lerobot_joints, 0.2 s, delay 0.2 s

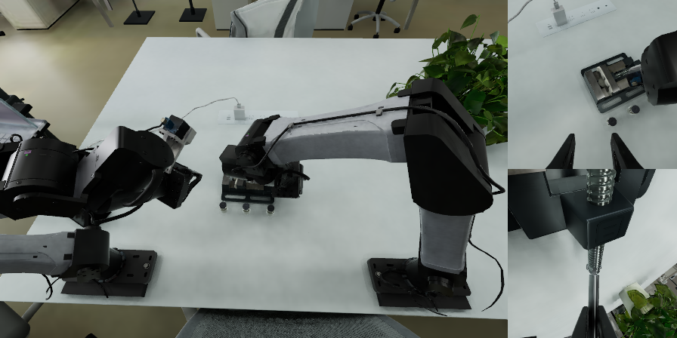R joints 66 120 88 -77 33 -10, 218 -93 73, 39 -48 -79, 89 -2 45, 10. L joints -69 51 42 -45 -27 -32, 159 154 176, 62 -33 -72, -47 -88 0, 36. Camera -83 5 563, 56 3 -83, 3 -100 -1
{"right_j1.pos": 65.7, "right_j2.pos": 120.4, "right_j3.pos": 88.2, "right_j4.pos": -77.0, "right_j5.pos": 33.5, "right_j6.pos": -10.4, "right_grip.pos": 11, "left_j1.pos": -69.1, "left_j2.pos": 51.0, "left_j3.pos": 42.3, "left_j4.pos": -44.8, "left_j5.pos": -27.2, "left_j6.pos": -31.8, "left_grip.pos": 38}

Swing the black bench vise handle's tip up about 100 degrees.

{"right_j1.pos": 66.0, "right_j2.pos": 122.1, "right_j3.pos": 91.1, "right_j4.pos": -77.4, "right_j5.pos": 34.5, "right_j6.pos": -10.0, "right_grip.pos": 9, "left_j1.pos": -69.1, "left_j2.pos": 51.0, "left_j3.pos": 42.3, "left_j4.pos": -44.8, "left_j5.pos": -27.2, "left_j6.pos": -31.8, "left_grip.pos": 39}
